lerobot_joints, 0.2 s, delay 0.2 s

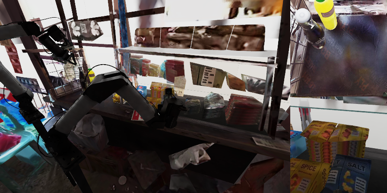R joints -47 137 82 43 -78 -14, 471 -488 115, 85 52 -5, 52 -85 5, 0. L joints -22 77 88 -72 -19 -32, 299 169 279, 54 14 -83, 25 -97 0, 91. Camera -56 -716 469, 71 50 -50, 58 -82 -1
{"right_j1.pos": -46.6, "right_j2.pos": 136.9, "right_j3.pos": 82.3, "right_j4.pos": 42.8, "right_j5.pos": -77.8, "right_j6.pos": -14.2, "right_grip.pos": 0, "left_j1.pos": -21.9, "left_j2.pos": 76.9, "left_j3.pos": 87.6, "left_j4.pos": -72.2, "left_j5.pos": -19.4, "left_j6.pos": -31.5, "left_grip.pos": 99}

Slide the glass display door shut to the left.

{"right_j1.pos": -38.7, "right_j2.pos": 127.6, "right_j3.pos": 67.0, "right_j4.pos": 51.4, "right_j5.pos": -75.4, "right_j6.pos": -11.1, "right_grip.pos": 0, "left_j1.pos": -21.9, "left_j2.pos": 76.9, "left_j3.pos": 87.6, "left_j4.pos": -72.2, "left_j5.pos": -19.4, "left_j6.pos": -31.5, "left_grip.pos": 99}
